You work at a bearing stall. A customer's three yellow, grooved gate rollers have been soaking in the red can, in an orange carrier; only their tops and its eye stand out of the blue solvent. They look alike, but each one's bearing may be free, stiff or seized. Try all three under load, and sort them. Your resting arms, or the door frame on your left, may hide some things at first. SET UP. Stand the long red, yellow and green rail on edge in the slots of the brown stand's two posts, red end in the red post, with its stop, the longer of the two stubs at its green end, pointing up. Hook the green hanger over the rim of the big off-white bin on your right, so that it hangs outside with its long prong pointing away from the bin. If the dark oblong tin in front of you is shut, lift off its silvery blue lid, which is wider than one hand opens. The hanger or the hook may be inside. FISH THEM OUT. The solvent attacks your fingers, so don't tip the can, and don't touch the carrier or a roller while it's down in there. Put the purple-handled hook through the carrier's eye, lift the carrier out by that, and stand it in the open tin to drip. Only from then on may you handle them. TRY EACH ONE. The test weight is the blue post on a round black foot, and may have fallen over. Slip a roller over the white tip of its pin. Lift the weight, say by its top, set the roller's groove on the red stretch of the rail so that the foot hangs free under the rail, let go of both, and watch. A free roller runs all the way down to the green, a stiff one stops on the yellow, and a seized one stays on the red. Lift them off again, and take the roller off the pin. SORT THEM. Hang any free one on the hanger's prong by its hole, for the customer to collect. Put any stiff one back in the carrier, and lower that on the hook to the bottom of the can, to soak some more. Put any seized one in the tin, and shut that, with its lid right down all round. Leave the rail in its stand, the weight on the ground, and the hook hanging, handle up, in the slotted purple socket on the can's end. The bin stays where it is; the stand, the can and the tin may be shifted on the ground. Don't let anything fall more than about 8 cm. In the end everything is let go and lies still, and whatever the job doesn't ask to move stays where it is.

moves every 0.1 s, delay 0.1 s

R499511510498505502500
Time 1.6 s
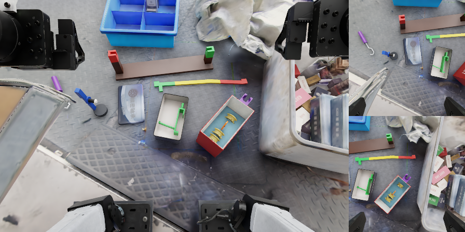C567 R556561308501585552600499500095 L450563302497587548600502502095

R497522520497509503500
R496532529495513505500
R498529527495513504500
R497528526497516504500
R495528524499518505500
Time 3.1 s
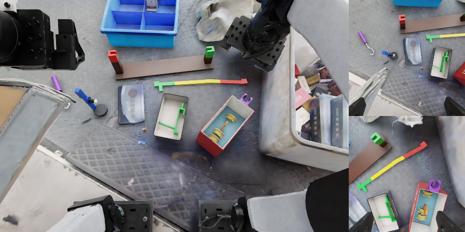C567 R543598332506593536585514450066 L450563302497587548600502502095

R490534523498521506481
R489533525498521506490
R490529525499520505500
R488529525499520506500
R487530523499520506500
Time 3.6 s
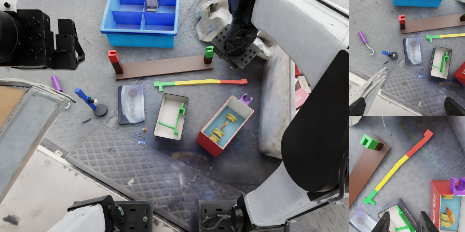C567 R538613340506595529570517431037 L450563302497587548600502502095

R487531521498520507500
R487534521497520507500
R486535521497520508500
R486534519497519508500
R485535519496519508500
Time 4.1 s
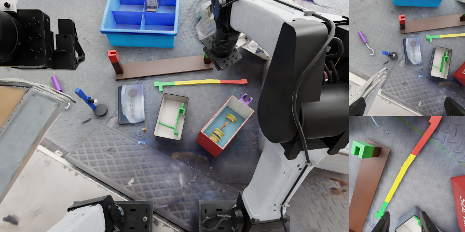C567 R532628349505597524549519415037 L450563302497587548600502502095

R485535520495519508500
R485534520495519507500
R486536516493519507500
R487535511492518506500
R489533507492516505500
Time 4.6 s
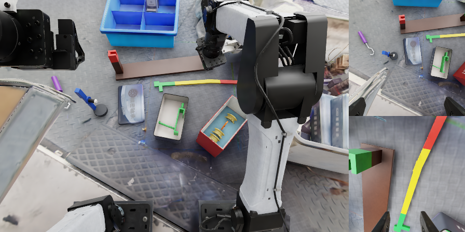C567 R527641359500598521527520406037 L450563302497587548600502502095

R491528501491514504500
R494524496491511503500
R496521495492508502500
R498519493492506501500
R499519492493505500500
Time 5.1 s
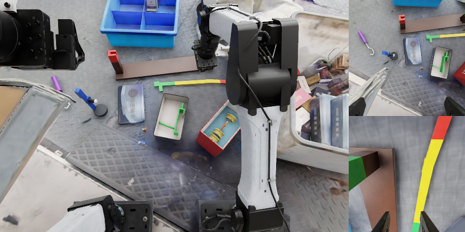C567 R524648362498598517515518403037 L450563302497587548600502502095

R500517492493505500500
R500517492493504499500
R500516494493504499500
R500517493493504499500
R501515490493503499500
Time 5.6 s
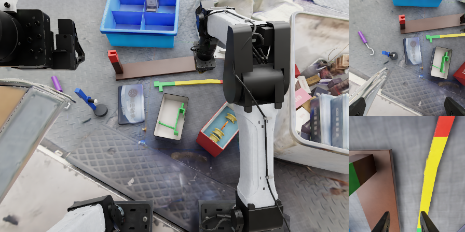C567 R524652364498599516510516402037 L450563302497588548600502502095

R501512488493502499500
R501509489494501499500
R501509489494501499500
R501509489494501499500
R501509489494501499500
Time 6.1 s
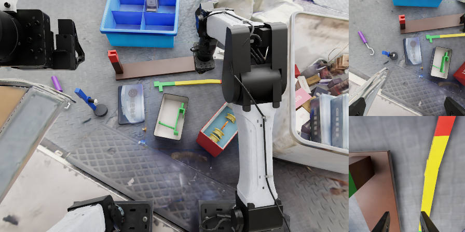C567 R524653364498599515508515402037 L450563302497588548600502502095

R501508490494500499500
R501505493496500499500
R500502496
hold
hold
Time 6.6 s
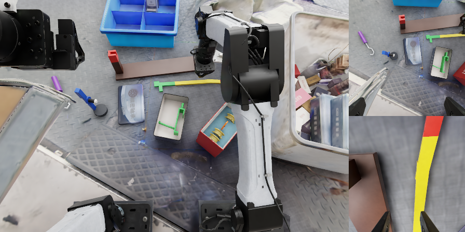C567 R524656361499600510508510401037 L450563302497588548600502502095

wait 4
R502511495497500499500
R504523489494500498500
R505528486493500498500
R505528486492500498500
R504520488494500498500
R504514491495500499500
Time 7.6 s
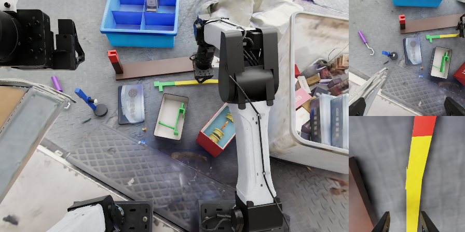C567 R525663358500600504508504400037 L450563302497588548600502502095

R504508495
R503505496
R503504497
R503503498
R503503498
R503503498
R503503498
R502502498
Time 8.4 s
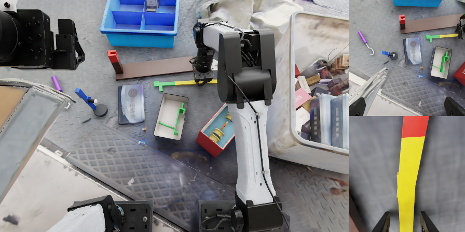C567 R525665356500600501508501400037 L450563302497588548600502502095

R501501499500500499469
R501500500500499499469
R501500500500500499485
R501500500500500499491
R501500500500500499491
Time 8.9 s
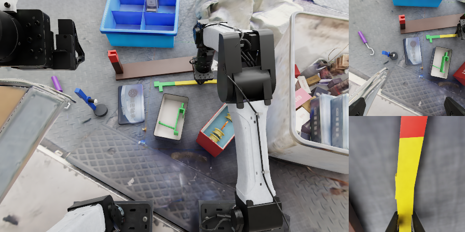C567 R525665356501600500508500400016 L450563302497588548600502502095

R501500500500500499491
R501477499502499500490
R500453498504497500490
R495437489503492499490
R489422483503487500490
R483411484506481501490
R484432489506484501490
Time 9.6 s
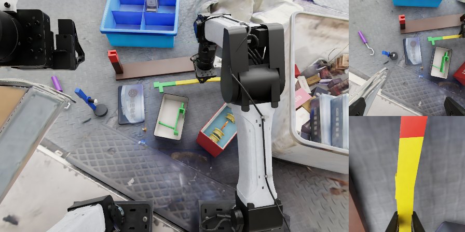C567 R525654352502600500515499401016 L450563302497588548600502502095

R483436485505482501490
R484438486505480500490
R483431485506476500490
R481429492508473500490
R481431498510471500490
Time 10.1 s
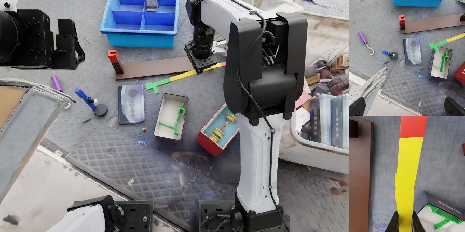C567 R518631347502600504541503409016 L450563302497588548600502502095

R483441504510471499490
R485449505509470498490
R486456503509470497490
R487459502509470497490
R487462503510470498490
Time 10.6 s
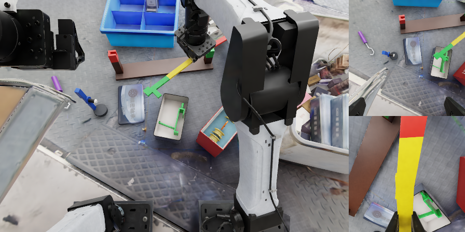C567 R513620348503599511570505429016 L450563302497588548600502502095

R487460506512470498490
R487459510514470499490
R486459513516470499490
R486463512515470499490
R487468511514470498490
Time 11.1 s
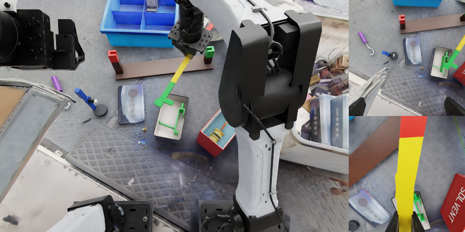C567 R511615348503598517590504457016 L450563302497588548600502502095

R487471509513470497490
R487472509513470497490
R486470510513470497490
R485468513515471497490
R485466515516471496490
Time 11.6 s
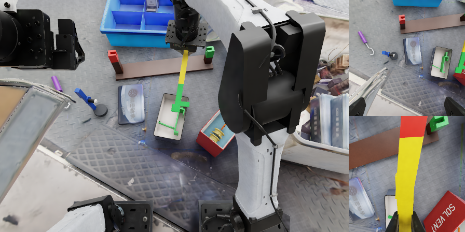C567 R508614349503598522600499491016 L450563302497588548600502502095

R485466516517471496490
R484466516518472495490
R484466516519472495490
R484466517520473494490
R483465518521473494490
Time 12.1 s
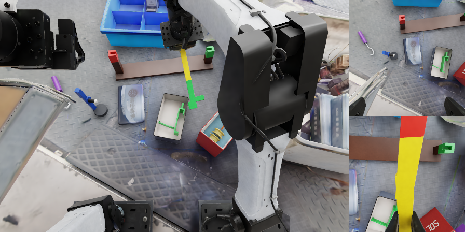C567 R505612352504595531596488524016 L450563302497588548600502502095

R483465519522474494490
R483464519523474494490
R483464519524475493490
R482462519525475493490
R481462520526476493490
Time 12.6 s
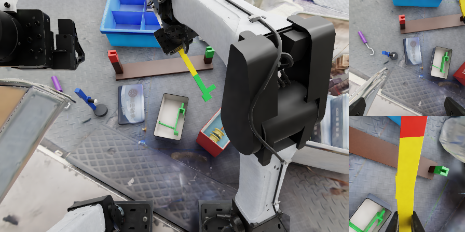C567 R503611354504590543584474547016 L450563302497588548600502502095

R481461521527476494490
R481461521527477494490
R481459521528477494490
R480458520529478494490
R479457520529477494490
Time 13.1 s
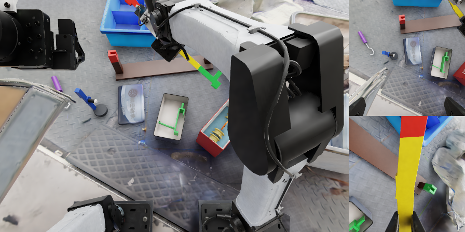C567 R499612356502581558560453564016 L450563302497588548600502502095

R478456521530478494490
R478456523530478494490
R478466524529478493490
R477475525528478493490
R477476528529478493490
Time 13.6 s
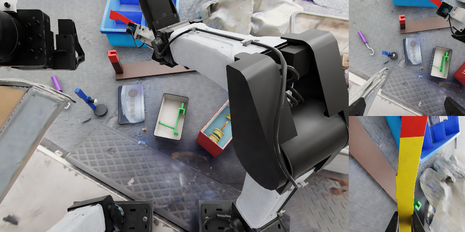C567 R496614358497572570536436568016 L450563302497588548600502502095

R476476531530479494490
R477486536532480494490
R479496539533482494490
R482501541534485495490
R484496543534487497490
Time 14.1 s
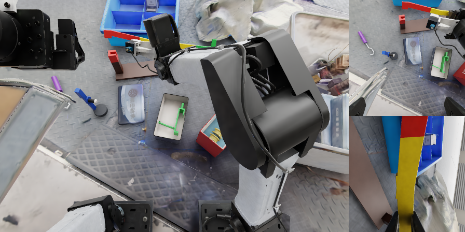C567 R492622366490556582510419557016 L450563302497588548600502502095

R486482541534490500490
R487474531529492504490
R487467523525494506490
R486464517522495508490
R488468514519496508490
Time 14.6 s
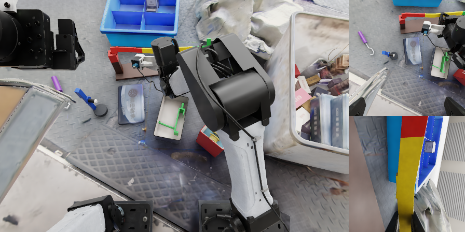C567 R491635374487543590498410543016 L450563302497588548600502502095

R489473511516496507490
R490475509514496507490
R490475508514496507490
R490475508513496507490
R491478507512497506490
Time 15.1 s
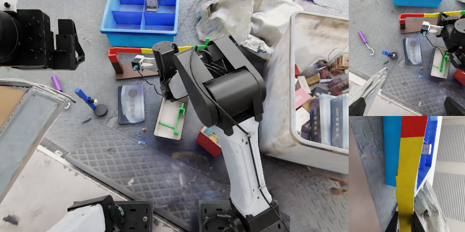C567 R490637375486539591498408539016 L450563302497588548600502502095

R491479506511497506490
R492479506511497505490
R493479506510497505490
R493478505510498505490
R493478505509498505490
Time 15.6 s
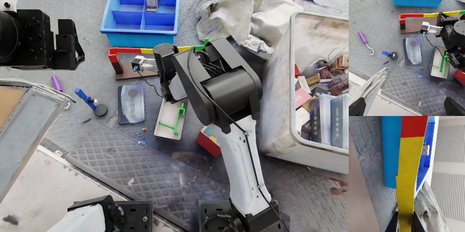C567 R489638375485537592499407537016 L450563302497588548600502502095

R493478505509498505490
R494478505509498505490
R494479505509498505490
R494479505508498505490
R495480504508498504490
R496484503506499503490
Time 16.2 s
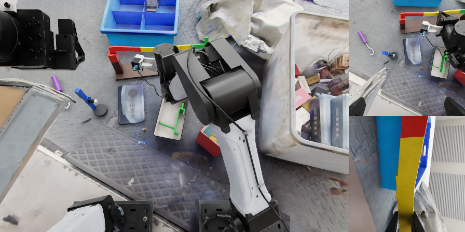C567 R489636376484533593500406533016 L450563302497588548600502502095

R497489502504499502490
R499494501
R500497500
hold
hold
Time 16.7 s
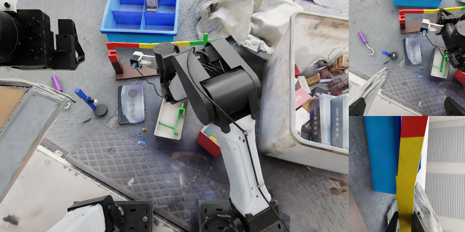C567 R488633377483528594503404529016 L450563302497588548600502502095

hold
R501501499499499500490
R503503499
R502502499
hold
R502499501
R503499501
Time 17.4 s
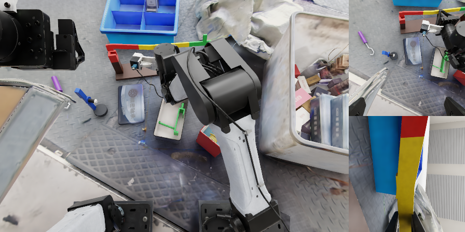C567 R488634376481529594502405530016 L450563302497588548600502502095

R503499501
R503499501
R502499501
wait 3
R501499500
hold
hold
R501498500
hold
hold
R500497501
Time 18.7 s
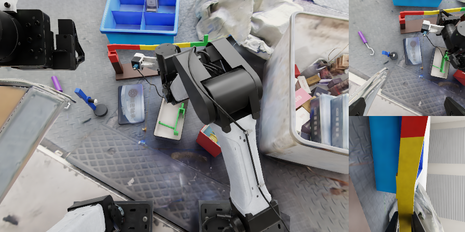C567 R489634376481530594502405530016 L450563302497588548600502502095

R499497501
R499497501
R499497501
R499497501
R500497501
R500497501
R499497501
R499497501
R500498501
R500498501
R500498501
R500498501
R500498501
R499498501
R499498500
R500498500
R500498501
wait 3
R500506499499500500490
R500512498498500499490
R501516498497500499490
R501520497496500498490
R501519497496500498490
R501519497496500498490
R501519497496500499490
R501519497496500499490
R501519497496500498490
R501519497497500499490
R501518497497500499490
R501516499
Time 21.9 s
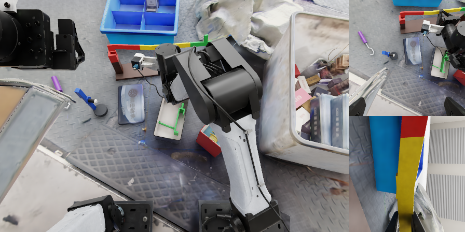C567 R489635376481530593502405531016 L450563302497588548600502502095

R500509503500501500490
R500504503
R500503502
R499502501
R499502501
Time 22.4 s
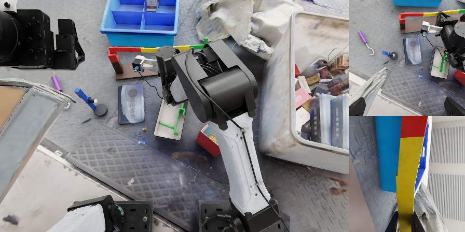C567 R489638377482531593502405532016 L450563302497588548600502502095

R499502501
R499502501
R499502500505500500490
R498501499509500501490
R498503498513501501490
R498506497515501502490
R499509496516501502490
R500508497511501501490
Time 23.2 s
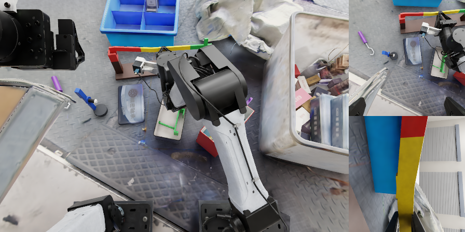C567 R489638377483517597505402518016 L450563302497588548600502502095

R499507497505500500490
R499506498
R499506499
R499506499
R499506499
R499506499
R499506499
R499506499
R499506499499500498520
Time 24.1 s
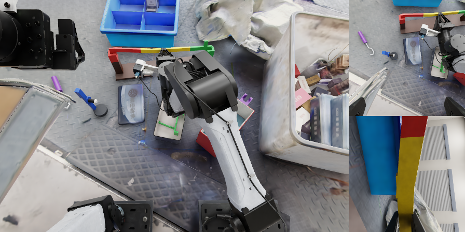C567 R489638376483509598507401510016 L450563302497588548600502502095

R499506499499500498520
R499506499499500498515
R499506498
R500507497
R500506498
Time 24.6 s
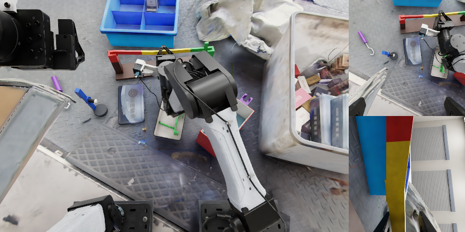C567 R489638376483509598506401510034 L450563302497588548600502502095

R501505498 L506514503499494499500
R501504498 L512527506497487497500
R501503499 L511528506497486497500
R502495490 L510527507498483497500
R502487480500500501500 L510527508499480497500
